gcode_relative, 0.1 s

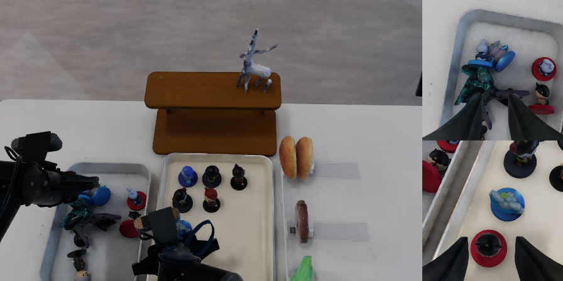R 246 105 75, 46 17 -87, 35 -94 0, 38. L 320 302 166, 38 2 -93, 17 -98 5, 21. Camera 5 -12 866, 52 7 -85, 6 -100 -4

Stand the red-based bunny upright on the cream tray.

T1 G91 G1 X0.7 Y-6.3 Z4.8 A-0.3 B0.2 C0.5 S38.9
T2 G91 G1 X2.0 Y-6.1 Z-3.2 A-0.2 B0.3 C0.8 S22.5
